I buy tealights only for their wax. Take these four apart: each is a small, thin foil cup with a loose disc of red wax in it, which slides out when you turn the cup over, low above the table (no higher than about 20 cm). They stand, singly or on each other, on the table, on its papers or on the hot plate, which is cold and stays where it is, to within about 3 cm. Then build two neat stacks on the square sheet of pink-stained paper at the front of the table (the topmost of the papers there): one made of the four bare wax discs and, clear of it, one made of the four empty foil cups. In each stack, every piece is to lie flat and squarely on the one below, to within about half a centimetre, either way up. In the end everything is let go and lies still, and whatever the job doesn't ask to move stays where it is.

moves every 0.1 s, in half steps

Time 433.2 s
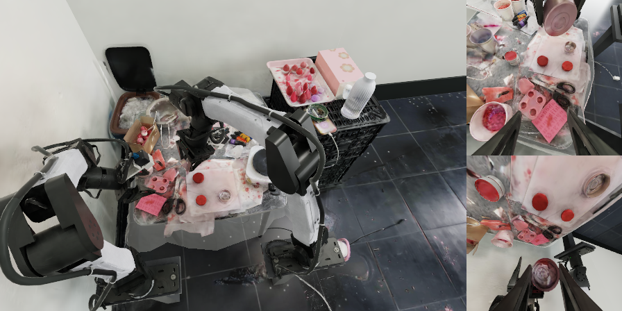C557 R466659345472594479564502423037 L439669336564572527542497409063

R563508508586430431500
R576520504583426431500
R583512503585424439500 L507488520505506503500
R580500506589420449500 L516478539510512505500
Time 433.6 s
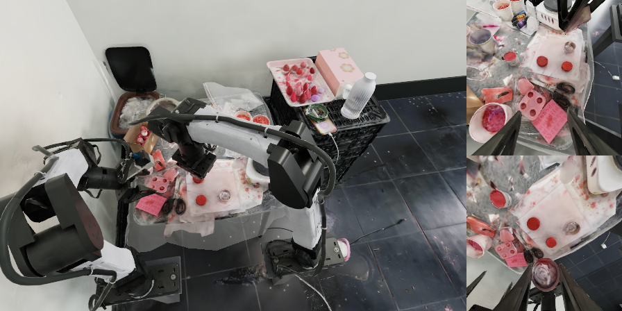C557 R475663341502599513589504454037 L441669336564572526540497408063

R569488511593418462500 L548488559511524503500
R569486508592418468500 L573502572508532503500
R572492505592418474500 L599524575503538500500
R574498501593420475500 L611532578501540499500
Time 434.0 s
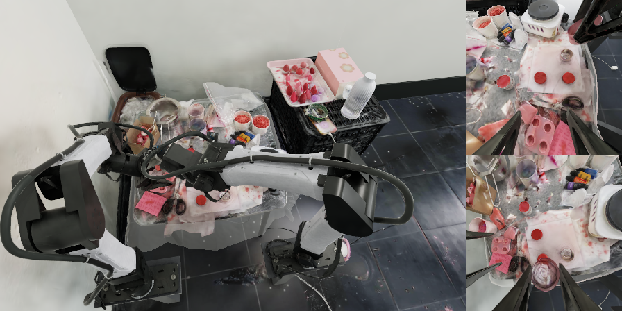C557 R480662339491586551599514493037 L452670343567572516522501402063

R570512494590420484500 L599526575501536499500
R566530486587420486500 L587518567501530499500
R564578491565440474500 L559526539499520499500
R558624496545462460500 L540542512494512500500
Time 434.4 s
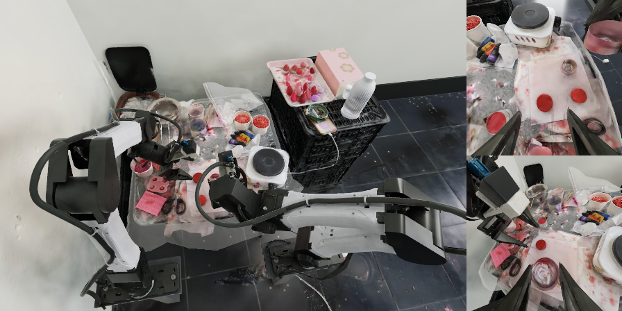C557 R486666337456550575590518541037 L468677351569572499501498400063

R543626499525480459500 L522540504494504500500
R536608498510490464500 L514534506
R527570500506496476500 L505524503
R523552501504498483500 L504518502
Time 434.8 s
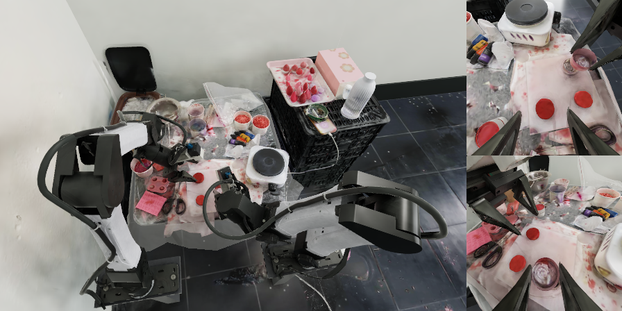C557 R489679337456549575588505548037 L470680351569572498499498400063

R521536500502500487500 L503514503
R521528500502502487500 L503512503
R518520500502502490500 L503512503
R517518501502502490500 L503512503
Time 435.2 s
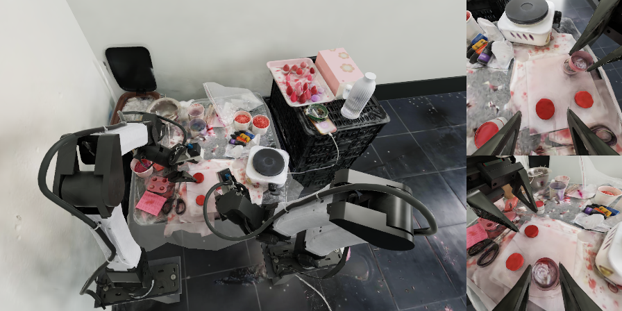C557 R489681337457550575587503548037 L470681351569572498499497400063

R517518501502502490500 L503510503
R517518501502502490500 L501506501
R517514501502502493500
R513506502
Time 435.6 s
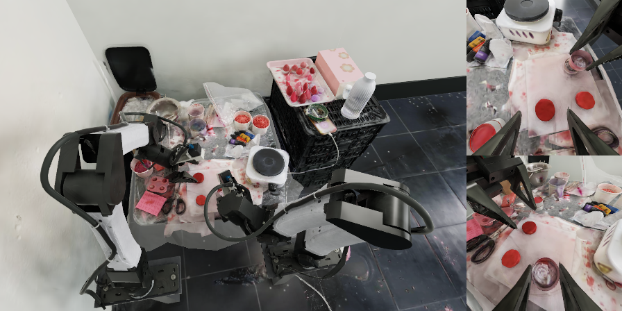C557 R491683336458552575587500549037 L470682351569572497500496400063

R508502503
R503500503
hold
hold
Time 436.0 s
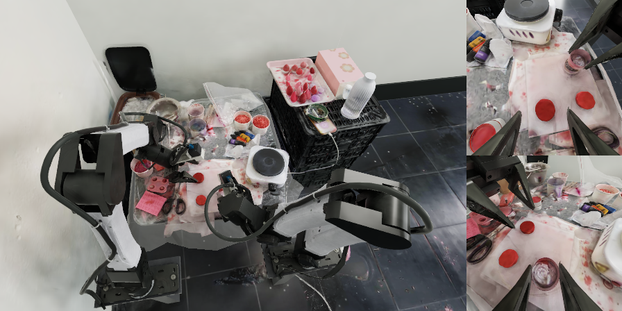C557 R491684337459551576588499548037 L470682351569572497500496400063

hold
hold
R501506501 L501506499
R503514503 L501512499
R504518502 L505524493
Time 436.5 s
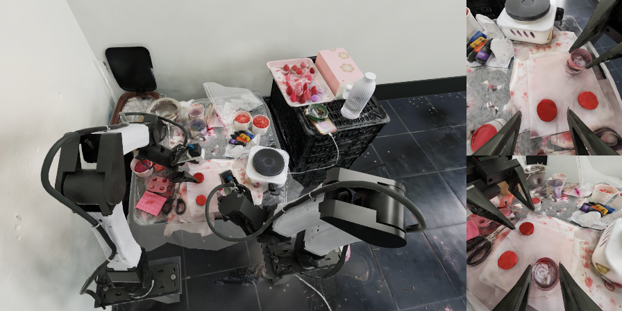C557 R491684337459550576588500547037 L470682352569572498500498400063

R503520497 L507534493
R500514497 L509534492
R500510497 L506530492
R499506496 L505522493
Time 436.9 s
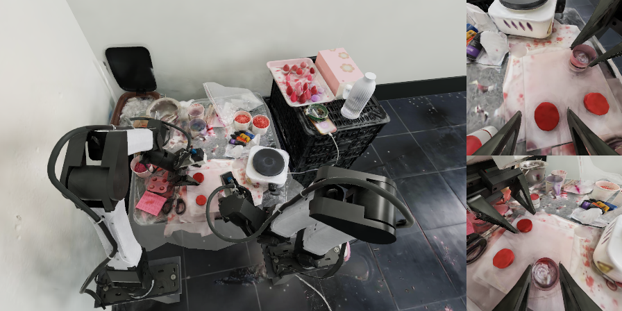C557 R492686338460551576588499547037 L472688352569572498499498400063

R497504497 L503518495
R497504497 L503512495
R497502497 L502506493
L500502494
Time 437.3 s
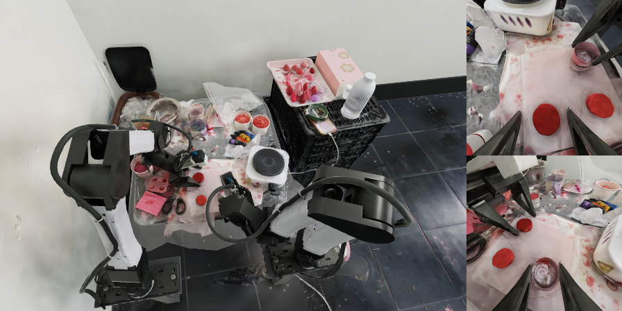C557 R492687337460551576588499547037 L472690351569572498500497400063

L502502496
L500502497
L500502497
L500502497
L500500497
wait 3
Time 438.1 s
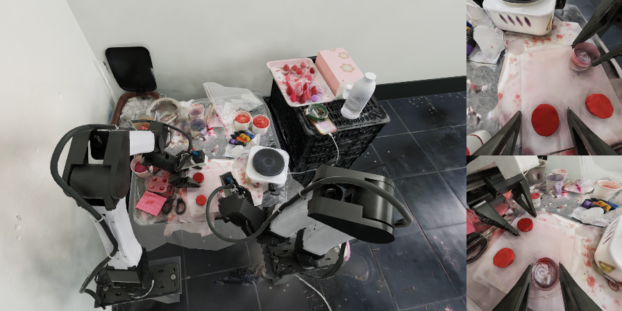C557 R492687337459551576588500548037 L472690351569572497500496400063

R500500500500500500534 L500500500500500500462
R500500500500500500534 L500500500500500500462
R500500500500500500517 L500500500500500500482
L500500500500500500494
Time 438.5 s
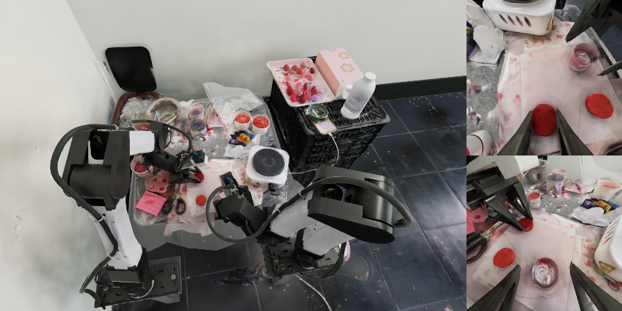C557 R492687337459551576588500548070 L472690351569572497500496400031

L500500500500500500494
L500500500500500500494
R484456506502500509500 L500462518510500499504
R470410511506500519500 L501424537520500498500
R467362527510492523500 L503390527521498500500
R474340540512484522500 L505360520523494498500
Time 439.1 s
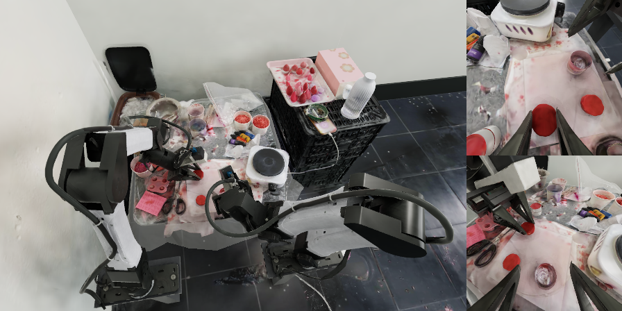C557 R492676339457550576588501548070 L472683351569572499500498400031

R487394579510454508492 L512398454514478498500
R483446610509426498492 L518452398504462499500
R434486606506418489500 L518496376490456498500
R373488580506416492500 L512514400486456499500
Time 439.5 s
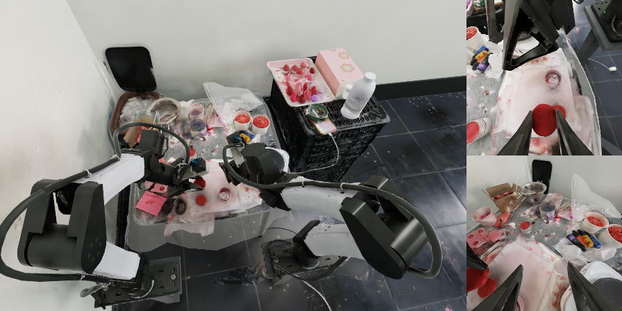C557 R492671359446551566578501563063 L476675335571570513514504401031

R331478560508434500500 L500536452486466502500
R330470562511460506500 L493552480483476505500
R359480568508470506500 L489548499487486506500
R388490573505472506500 L490536501493492507500
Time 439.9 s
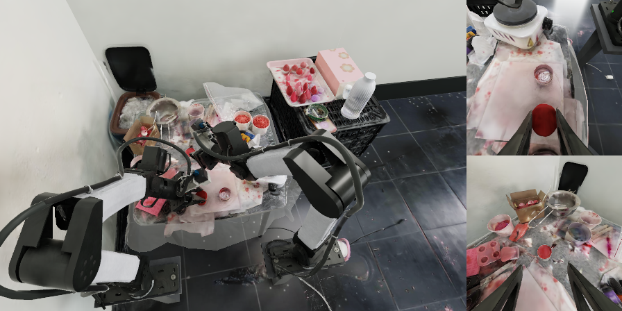C557 R468671370431550553561500579063 L477682330570570514524496403031

R426502561505478506500 L491518505500494506500
R451514544504482504500 L493508507503496506500
R478534514499488501500 L493504507503498506500
R494546500496492498500 L493504507503498506500
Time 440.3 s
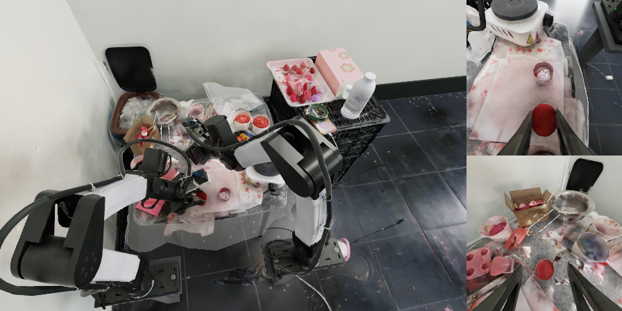C557 R461676375428551547554500584063 L477683330569571514525495403031

R499530499497494500500 L494504508503498506500
R501520499 L494502508503498506500
R503512500 L494502508
R501508501 L495500507
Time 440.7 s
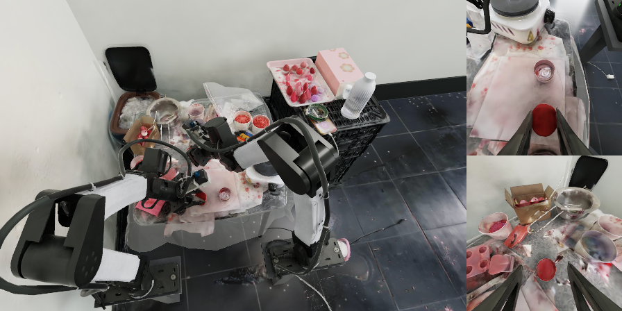C557 R461678375427551545553500585063 L476684330568572515525496403031

R501510501 L497498505
R501508501 L500496506
R500506500 L500496506
L501496504
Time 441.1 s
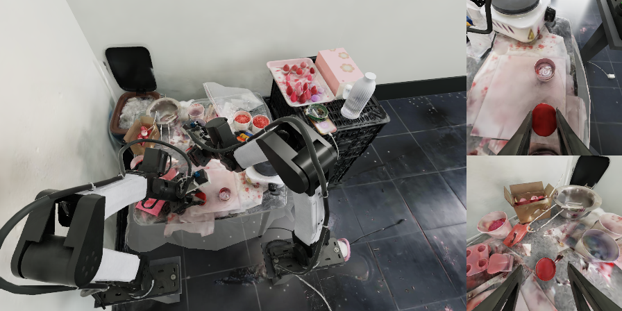C557 R461679375427551545553501585063 L476684331567573515526496403031

L501496504
L501496504
L501496504
L501496504
L501496504
R492506494500498500500 L501502504
R485514489 L501510504
R484526491 L501514501
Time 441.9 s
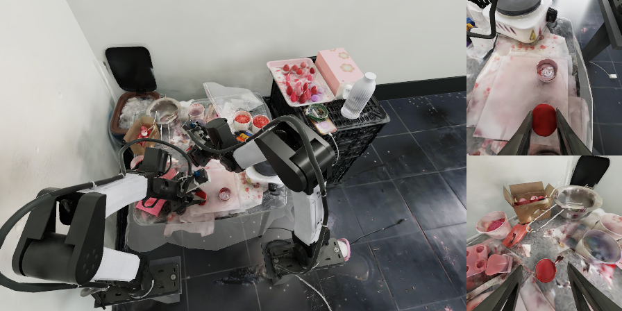C557 R461680375426551545552501585063 L476685332567572516526497403031

R486534494 L500516497
R486534494 L499516493
R488532492 L499516490
R496522501 L499514487
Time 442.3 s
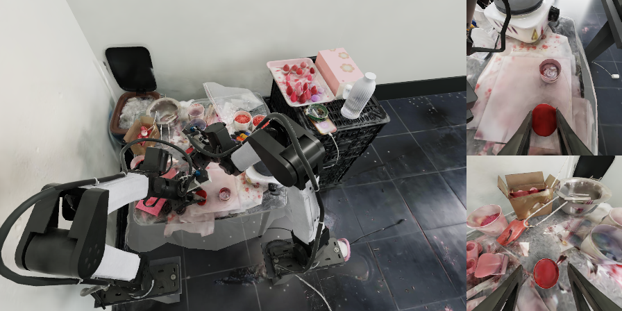C557 R460686375426551544552501585063 L476685333567572517526499403031

R501518507499502499500 L498512486
R501508507 L498512486
R498502504 L498512486
R496494504 L499512484
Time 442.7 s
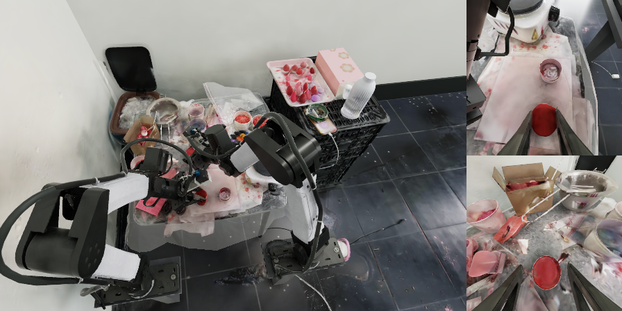C557 R460688375427552544552502585063 L476686333567572517526498403031

R496494504 L498512486
R497494505 L499508487
R496494504 L499504493
R496494504
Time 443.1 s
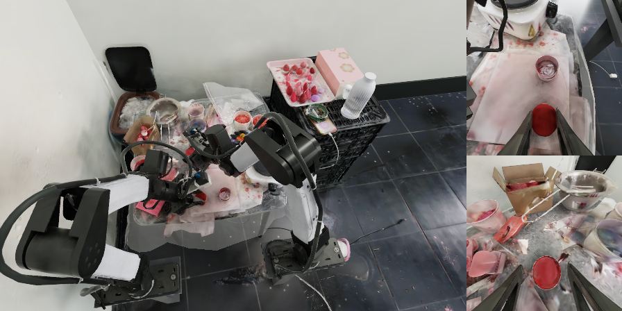C557 R460688375427552544552502585063 L476687331567572516526497403031

R497494505
R497494505
R498494504
R497494505
R497494505
R497494503
R499498501
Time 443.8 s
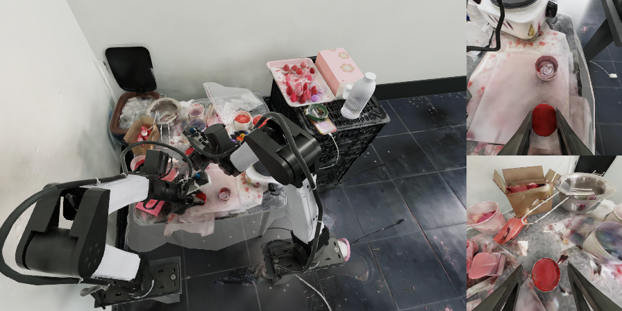C557 R460688376426552544552501585063 L476687331567572515526497403031

hold
hold
R500500500500500500468 L500500500500500500540
R500500500500500500468 L500500500500500500540
R499500499500500500486 L500500500500500500523
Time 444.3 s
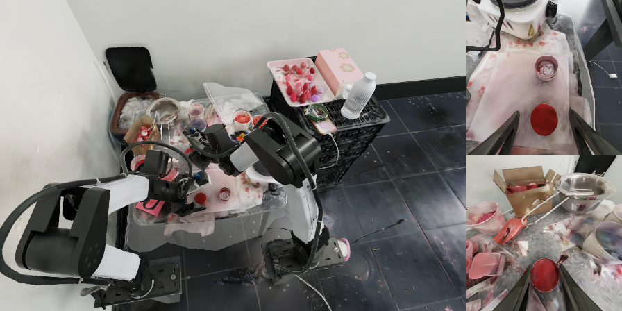C557 R460688376426552544552501585036 L476687331567572515526497403070

R500500500500500500495
R500500500500500500495
R499500499500500500495
R499500499500500500505
R489444512507500507500 L503458519510500499500
R479390524515500514500 L507416537519500497500
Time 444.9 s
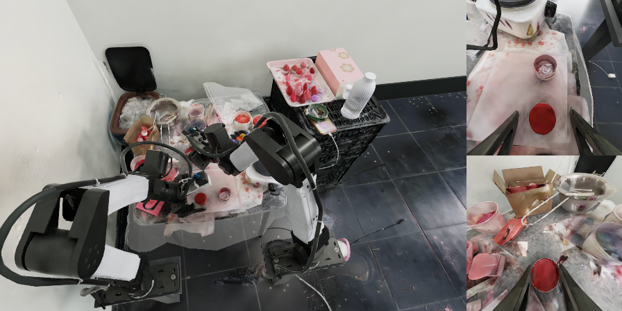C557 R459687376427552544552501585036 L476686330567573515526496403071

R482344519515500514500 L481378541522496494500
R489308512515500514500 L455356543522492491500
R495314491503526500500 L403396536514486495491
R497340476494552487500 L366438540513484499491
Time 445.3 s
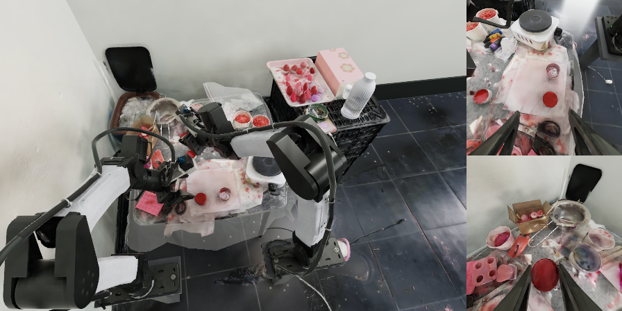C557 R458668378428552546554501584036 L468670333568571520533495406068

R500402470479578476500 L356466538515488502495
R508450479470596473500 L364474534520494504500
R525474491464610478500 L391478528521502508500
R526482499464616484500 L412484525519504512500
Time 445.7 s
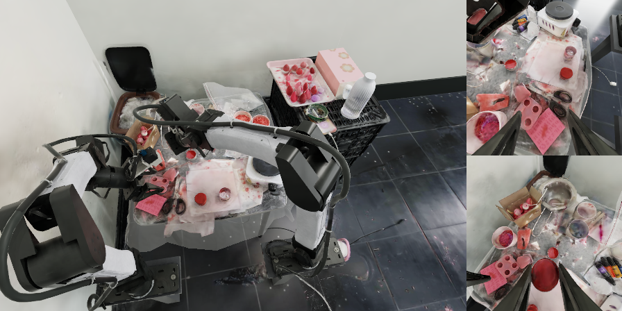C557 R458658368468579552584498554036 L444668337564571528545494411063

R519492491458616492500 L439488519516506509500
R505492485457614503500 L454490515512504508500
R504496486455616516500 L482502500504508504500
R508502488454618520500 L505512488499508501500
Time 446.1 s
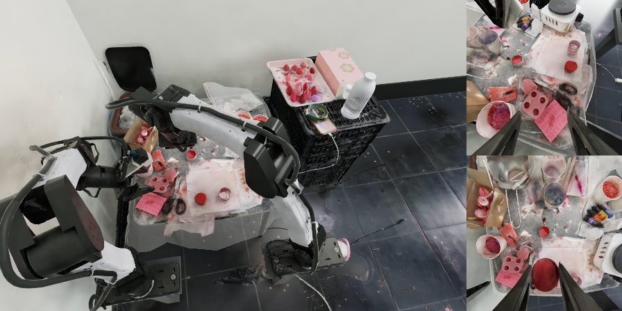C557 R462657364503593535600495503036 L439668337564571529544498410063

R503508479449616527500 L508510490499508501500
R499512474446614533500 L505508490
R502514463443610538500 L500504494
R507512448441606542500 L502504496
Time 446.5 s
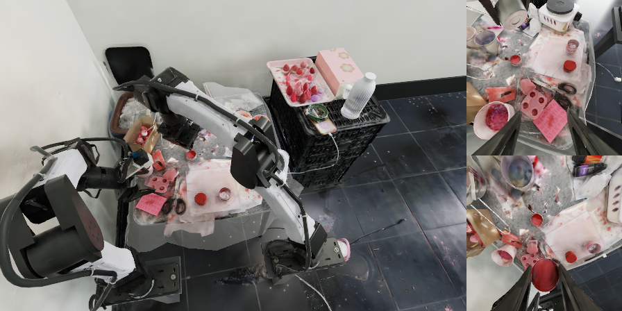C557 R463660361502600507586502450036 L439668336564571529543498410063

R506518441437600549500 L502506496
R503510438437594559500 L500506494
R500512441437576573500 L500504494
R502526442436560582500 L502504496
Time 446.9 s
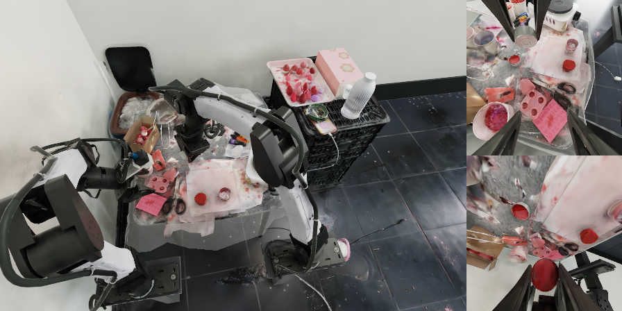C557 R463667358474596490557507418036 L439669336564571528542498409063

R503530444436536582500 L499504499
R503528441436518576500
R497514446444506564500
R498504450452500551500
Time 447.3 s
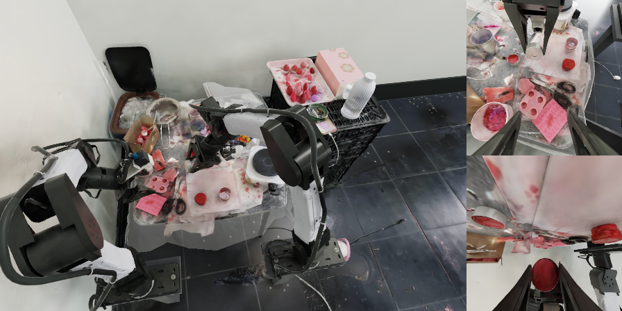C557 R463676354434571475539503408036 L439669336564572527542497409063

R496488460465498539500
R500488467472498528500
R503492473478498517500
R505496479482498510500
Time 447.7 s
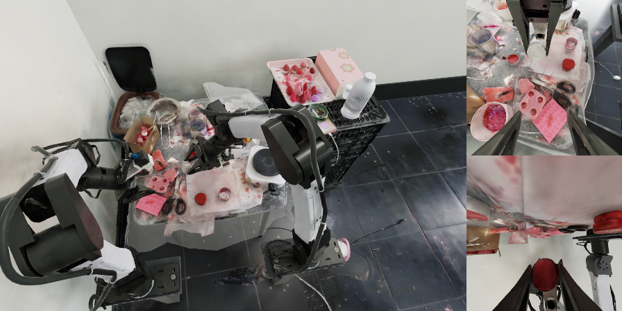C557 R462674352425558469539501408036 L439669336564572527542497409063

R507502481487498506500
R509506484489500502500
R508508485490500501500
R509510486490500501500
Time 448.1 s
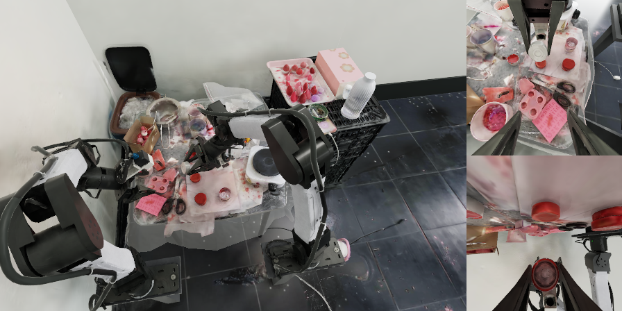C557 R462674351424556467540499408036 L439669336564572527542497409063

R506508489493500501500
R505504493
R502502496
hold
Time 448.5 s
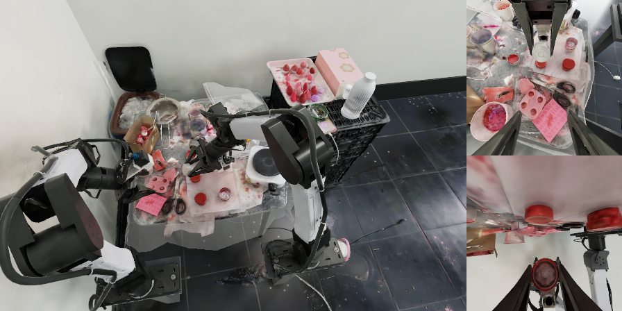C557 R463674350424555465540497408036 L439669336564572527542497409063

hold
hold
R493466507516498491500
R485432513531494483500
R494428514543484458500
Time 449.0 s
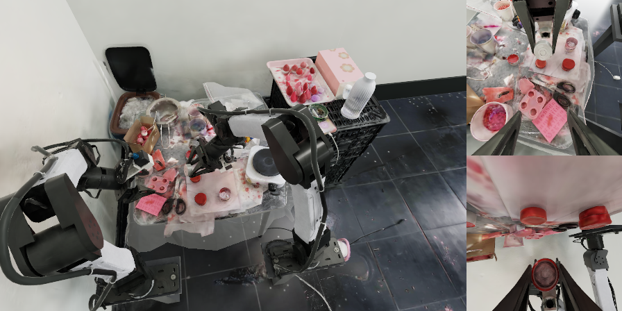C557 R464673349430562464540491409036 L439669336564572527542497409063

R499430511554472441500
R515436508570458431500
R528448513577448428500
R540468515583440428500
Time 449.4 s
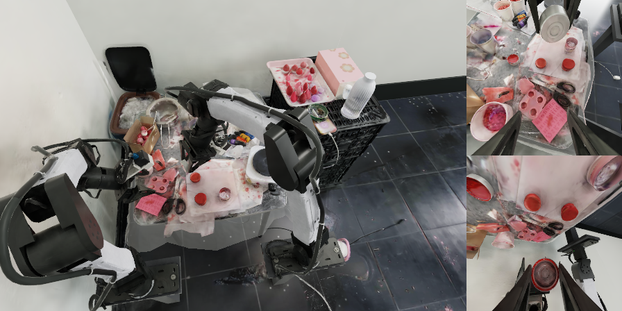C557 R466661345464588471557496418036 L439669336564572527542497409063

R546482518587432430500
R562486512588426434500
R572480508588422440500
R576474507591420448500 L507488520504502502500
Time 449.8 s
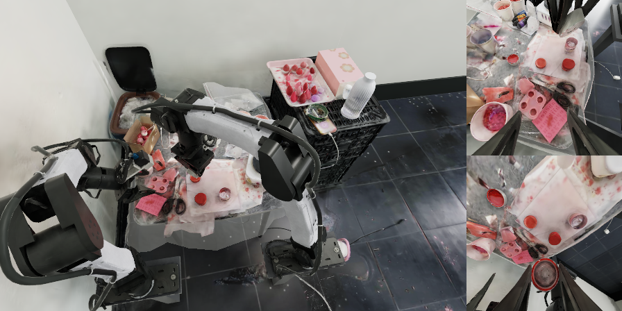C557 R473663341501600499583499444036 L439669336564572527541497409063

R573460510594416458500 L515478540510506505500
R565454512598414471500 L545488559510512505500
R565458512598414474500 L570502569507516502500
R566464508597416480500 L597522569499520499500
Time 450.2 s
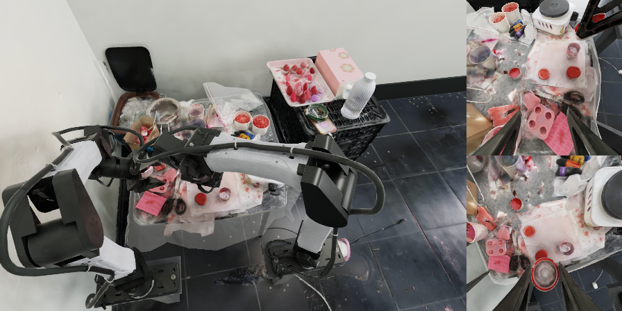C557 R480663339498590544599509487036 L449670344565572523530503405063

R566466505599418484500 L607532571496520496500
R568478501595420489500 L596526565496516496500
R568492495594424491500 L581516554496512498500
R560542495570442482500 L554524527493506498500
